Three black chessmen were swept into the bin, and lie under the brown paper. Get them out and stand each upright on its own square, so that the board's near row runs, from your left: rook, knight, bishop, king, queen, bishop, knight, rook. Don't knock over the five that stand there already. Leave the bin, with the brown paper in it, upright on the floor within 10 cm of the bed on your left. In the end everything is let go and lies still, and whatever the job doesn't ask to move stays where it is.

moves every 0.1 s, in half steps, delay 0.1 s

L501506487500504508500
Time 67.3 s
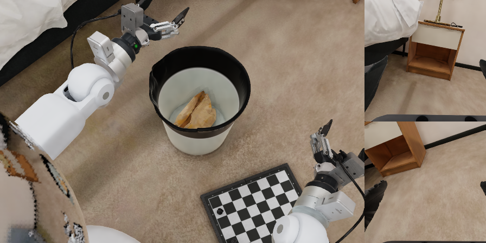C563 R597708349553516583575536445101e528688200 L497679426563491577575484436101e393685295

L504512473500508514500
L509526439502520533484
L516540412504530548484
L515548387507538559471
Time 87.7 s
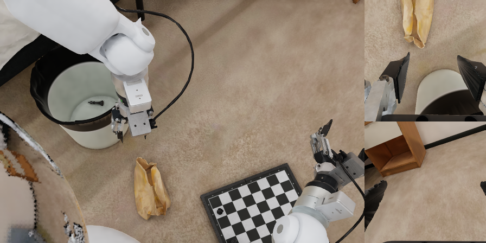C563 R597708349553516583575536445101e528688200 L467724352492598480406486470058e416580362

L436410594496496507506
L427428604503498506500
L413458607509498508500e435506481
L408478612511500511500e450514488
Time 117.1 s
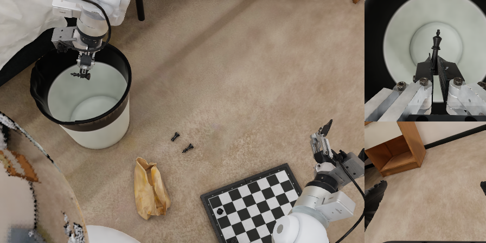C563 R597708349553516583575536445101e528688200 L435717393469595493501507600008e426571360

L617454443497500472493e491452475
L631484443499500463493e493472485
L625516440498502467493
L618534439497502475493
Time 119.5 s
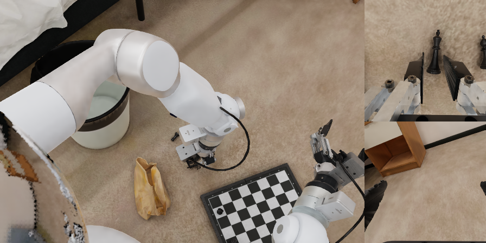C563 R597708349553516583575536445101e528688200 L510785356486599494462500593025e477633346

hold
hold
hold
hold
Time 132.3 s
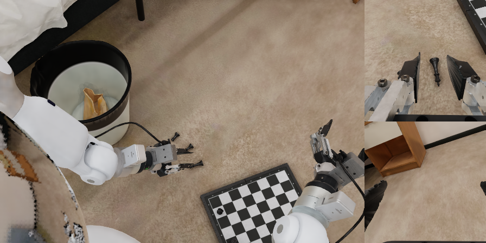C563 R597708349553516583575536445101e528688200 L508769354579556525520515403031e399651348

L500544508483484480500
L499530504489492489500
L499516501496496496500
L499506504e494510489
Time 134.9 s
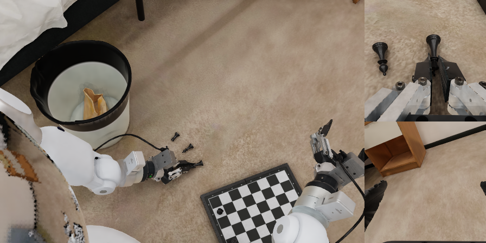C563 R597708349553516583575536445101e528688200 L511786356583549525529500404010e404669336

L500500503500498500491
hold
hold
hold
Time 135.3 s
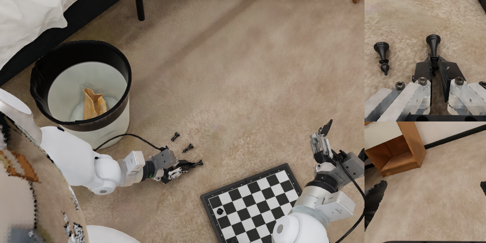C563 R597708349553516583575536445101e528688200 L510786356583549525529500404010e404668336

hold
L501486499506508503491
L501472499511514505491
L503442497528532511491
L505420489543546516491
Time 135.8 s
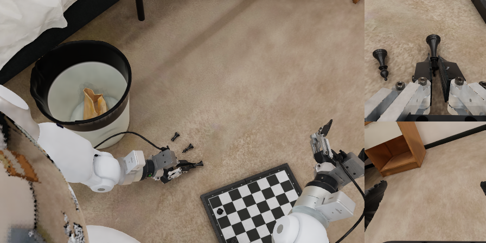C563 R597708349553516583575536445101e528688200 L510783355583551521521507402010e403665338

L512414476551554516491e470426549
L519418460554558516491e475434540
L523432444553560515491
L527438437553562512491
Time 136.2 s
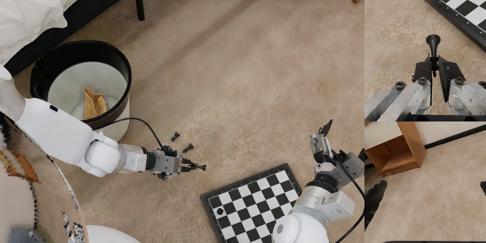C563 R597708349553516583575536445101e528688200 L512769348582557508479543412010e398652347

L527450435552562509491
L526454433554562508491
L523462433554562505491
L526464433552560503491
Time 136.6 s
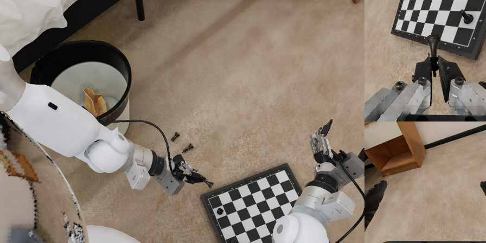C563 R597708349553516583575536445101e528688200 L516761334578563495443567453010e400645353

L524472432554560505491e524486515
L529472425555560503491e533490515
L530478426555560503491
L529484425557562505491
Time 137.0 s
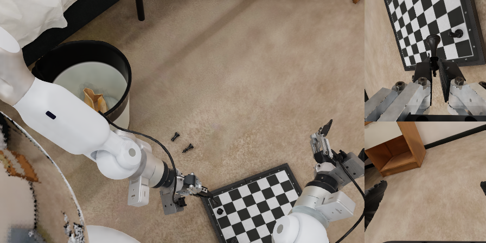C563 R597708349553516583575536445101e528688200 L520757321571569490431572511010e407642356

L527494429557560505491
L526500430555560503491
L523518444557562502491
L522530460557562502491
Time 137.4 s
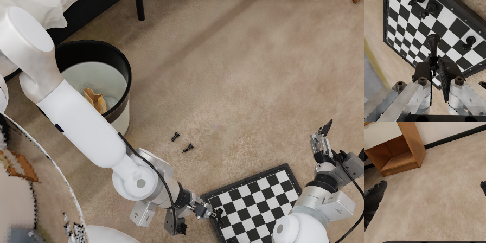C563 R597708349553516583575536445101e528688200 L525757309565576491446553566010e422641359

L517548477558560503491e590510490
L517554488558560503491e589514483
L513554496550550503491
L510548501541542504491
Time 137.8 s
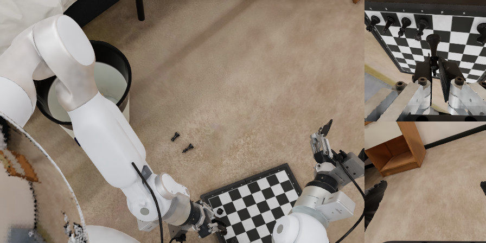C563 R597708349553516583575536445101e528688200 L529766304561579497481519596010e440642357

L504534504530528504491
L503522506520518503491
L501510501510510501491
L500506506
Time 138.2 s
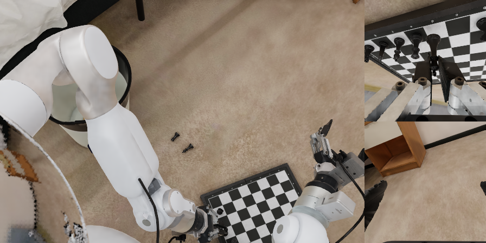C563 R597708349553516583575536445101e528688200 L530771304559580500498501600010e450644355

L500502506
L500502506
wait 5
L507506501
L514514503
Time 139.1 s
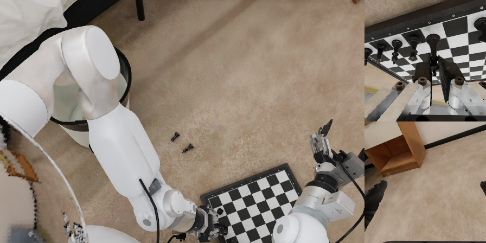C563 R597708349553516583575536445101e528688200 L530772305559581501499499600010e451644354

L513518504
L509518503
L504514499
L503512497
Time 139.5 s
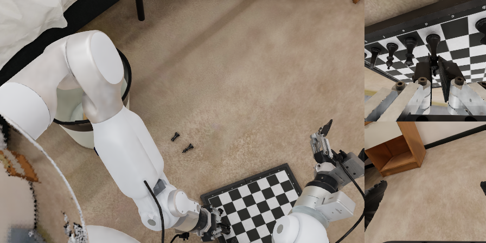C563 R597708349553516583575536445101e528688200 L532775306559581501500499600010e452645353

L503508497
L501502499
L501500499497498500514
L501498499497498500508
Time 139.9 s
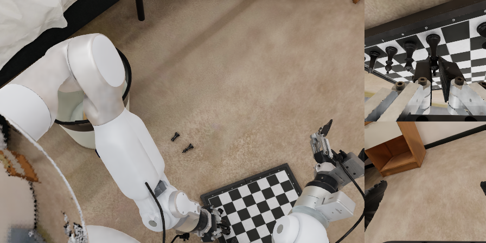C563 R597708349553516583575536445101e528688200 L532777305559581501500499600010e452646352

L500498500499498499506
L501500501
hold
hold
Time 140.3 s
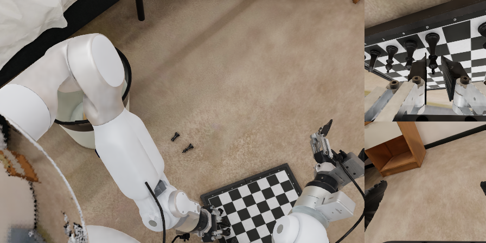C563 R597708349553516583575536445101e528688200 L533776305559581501499500600017e452646353

L493486499
L484472499
L480454500497496500500
L477448500494494500500
L483446500475470500500
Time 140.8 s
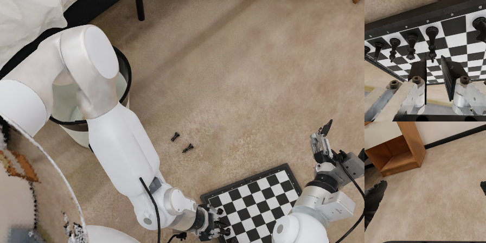C563 R597708349553516583575536445101e528688200 L530770305559581501497501600017e448643355

L490446502456448499500
L494450506449440498500
L490460507448438499500
L489464520448436499500e402516497
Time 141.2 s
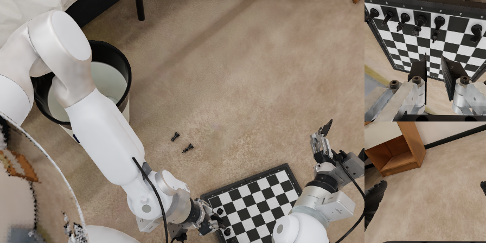C563 R597708349553516583575536445101e528688200 L527761306559581498463530588017e435641359

L488464524449436498500e401514493
L482472541452432495500
L480478550452432492500
L471490561452432489507
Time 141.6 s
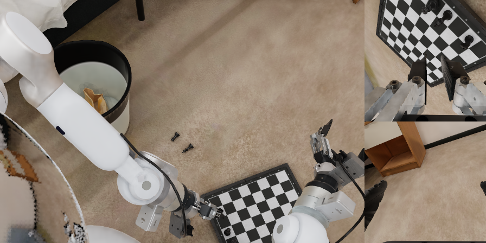C563 R597708349553516583575536445101e528688200 L524755312562578496431557545017e417643357

L470496571455432487507
L466506575456434485509
L464508577456434482506
L460516578454436481506e427516460
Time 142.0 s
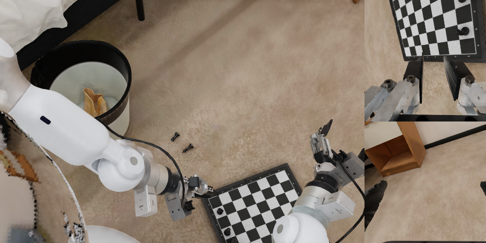C563 R597708349553516583575536445101e528688200 L520753325571570503431571488025e400645353

L459520577450440480500e437518461
L453530586450438480500
L451536597454436481500
L446548598459436479500
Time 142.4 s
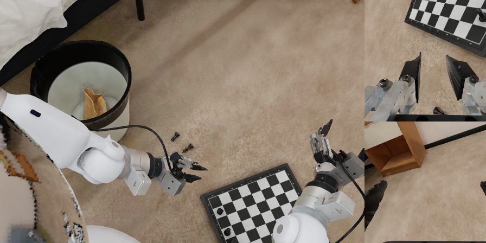C563 R597708349553516583575536445101e528688200 L513756341578561513460566436029e390648346

L445556600460434478500
L448564588460434478500
L456560577460436475500
L475558554456440471500
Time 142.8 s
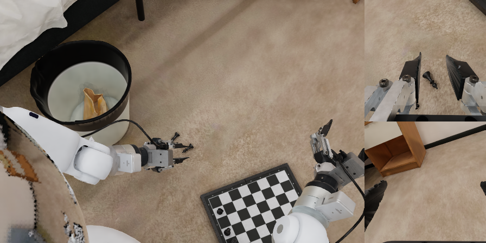C563 R597708349553516583575536445101e528688200 L504765360578554533507544411029e387656339

L488560538454442470500e513568440
L502550521460452472500e515564442
L504542513466458475500
L503528508479472482500
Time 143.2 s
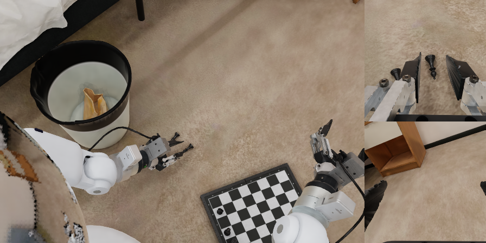C563 R597708349553516583575536445101e528688200 L503775368573550546547511413029e390667329

L503518503487482487500
L500510500493492496500
L501504499
hold
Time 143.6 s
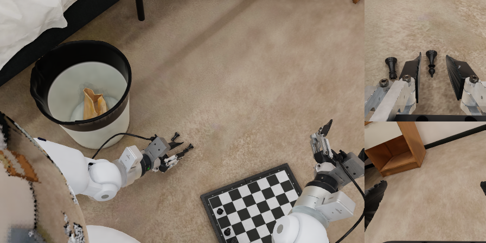C563 R597708349553516583575536445101e528688200 L503778368572549550557500418029e392671325

hold
hold
L509514506500500500495
L514530511500500500495
L513534513
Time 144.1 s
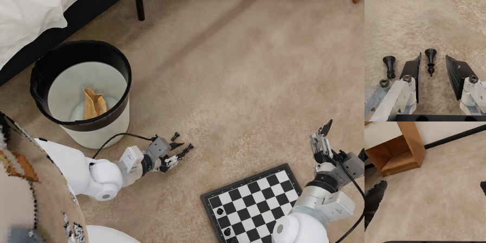C563 R597708349553516583575536445101e528688200 L504780369572550549557499418028e393672325

L507530510
L500522506
L500514503
L499508501501500499475
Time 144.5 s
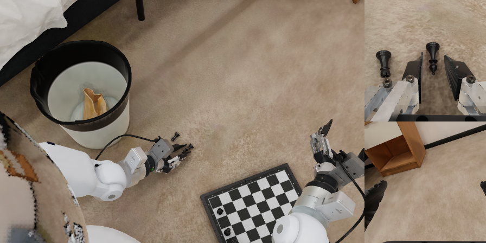C563 R597708349553516583575536445101e528688200 L505785370571550549557500418025e397675323

L501502501501500499475
L500502500500500500483
L501502499500500500492
L501502499500500500492
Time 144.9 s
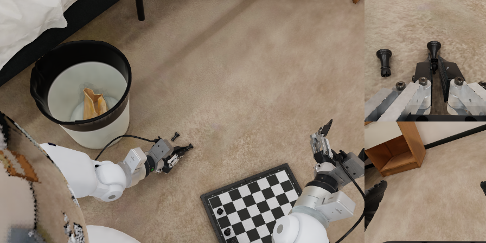C563 R597708349553516583575536445101e528688200 L505785370572549550557499418009e398675323

L501502499500500500492
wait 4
L499490499506506506492
L499478499510514510492
L503450494523530519492
L506428494536544526492
L514420480543554528492
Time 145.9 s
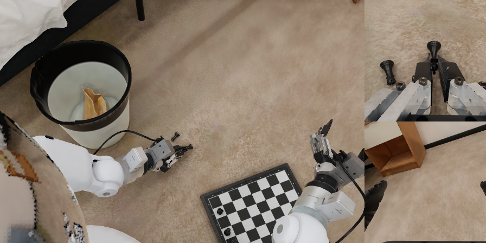C563 R597708349553516583575536445101e528688200 L505781369573552545543516411009e394670328

L515426467546556530492
L520438450546558528492
L527444440544560523492
L525454437546560522492
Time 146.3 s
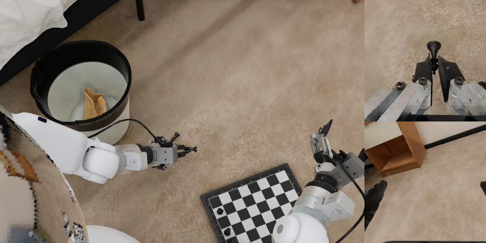C563 R597708349553516583575536445101e528688200 L508769361577555531498551414009e390658338

L526458436546560519492e498466525
L524464435547560518492e500472523
L525466437548558516492
L526470436550558518492
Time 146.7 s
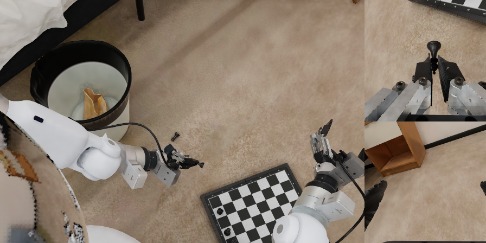C563 R597708349553516583575536445101e528688200 L512762348579559516457573447009e390652344

L527470435553556518492
L529472433553556518492
L527478432550556520492
L529480430550558520492
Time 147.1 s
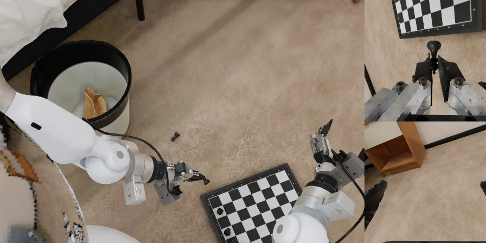C563 R597708349553516583575536445101e528688200 L515759335574567509433574500009e395648349

L533480429548558519492
L531488427547558518492e557500519
L533490426547560518492e565506516
L530506432548560516492
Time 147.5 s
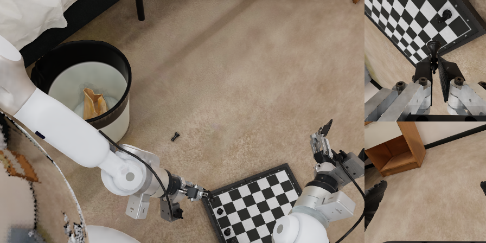C563 R597708349553516583575536445101e528688200 L520758323566575506434554553009e406646354

L533514437548560513492
L526538456548558511492
L526554473548556508492
L515562490541544509492
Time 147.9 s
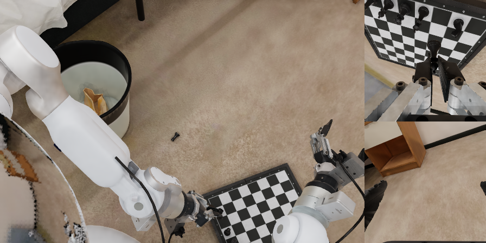C563 R597708349553516583575536445101e528688200 L525763312561579506462523590009e422649355

L514558497533534507492
L510540504523522502492
L504528504514514503492
L501512501507506501492
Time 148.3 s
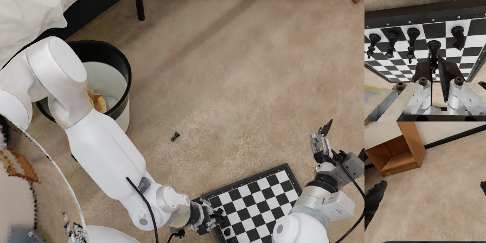C563 R597708349553516583575536445101e528688200 L528772312560579510481502598009e433652353

Le496506496
Le491506497
hold
hold
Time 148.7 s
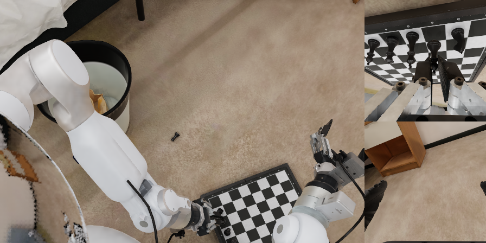C563 R597708349553516583575536445101e528688200 L528773312560579510483500599009e434654352

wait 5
L504510501
L510520501
L511524503
L510520501
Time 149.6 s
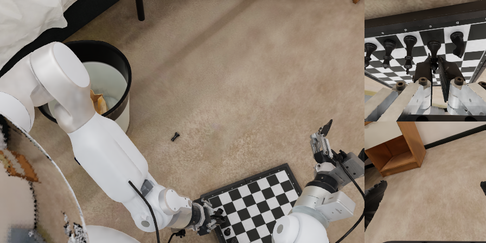C563 R597708349553516583575536445101e528688200 L529776312560579510483500599009e434655351

L504516501
L504514501
L503508500
hold
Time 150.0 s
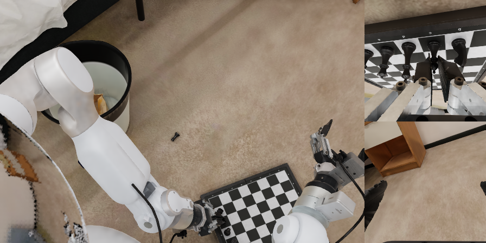C563 R597708349553516583575536445101e528688200 L530779313560579510483500599009e436656350

L500502500500500500514
L500502500500500500509
L500502500500500500506
hold
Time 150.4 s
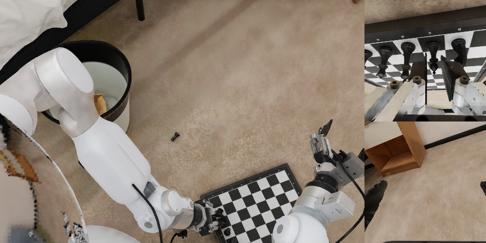C563 R597708349553516583575536445101e528688200 L530779313560579511483500599017e436656350

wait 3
L493488499
L486474497
L482458496497498500500
L480446497497496500500
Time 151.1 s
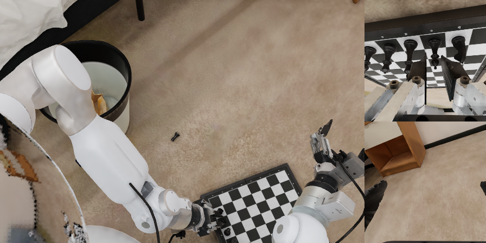C563 R597708349553516583575536445101e528688200 L528776312560579510483500599017e434655351

L483440500477476500500
L487436502458456501500
L495438514452444498500
L493446518452440498500
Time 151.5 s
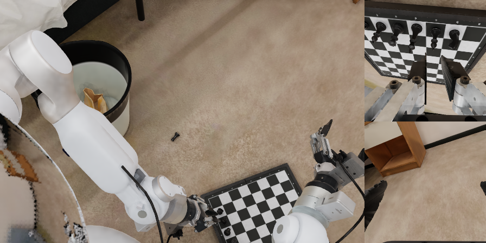C563 R597708349553516583575536445101e528688200 L524766312557582507462519590017e425650354

L485456530455438495500
L481460543456436491500e412498487
L470474557459434488506e408500480
L466482567460432486506
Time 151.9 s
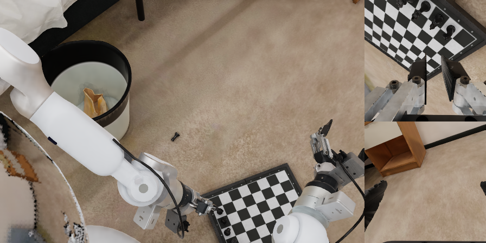C563 R597708349553516583575536445101e528688200 L521758318558581505430547554018e410649353

L461492571462432482507
L463494576463434481500
L456504574461436479506
L457504578461436477500
